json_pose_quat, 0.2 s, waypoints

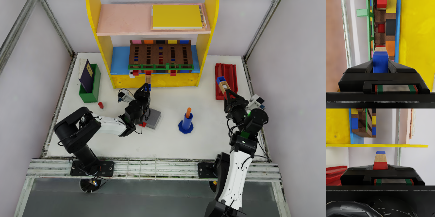R 257 -301 294, 97 26 -5, 5 1 100, 24. L 355 55 197, 98 -18 -1, -1 1 -100, 24. Camera -198 -24 969, 49 -1 -87, 1 -100 1
{"right": {"position": [0.257, -0.301, 0.294], "rotation": [0.420, 0.442, 0.575, 0.546], "gripper": 0.024}, "left": {"position": [0.355, 0.055, 0.197], "rotation": [0.453, -0.454, 0.546, -0.540], "gripper": 0.024}}

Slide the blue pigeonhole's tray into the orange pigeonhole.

{"right": {"rotation": [0.419, 0.439, 0.571, 0.552], "gripper": 0.019}, "left": {"position": [0.373, 0.055, 0.197], "rotation": [0.455, -0.451, 0.543, -0.543], "gripper": 0.019}}
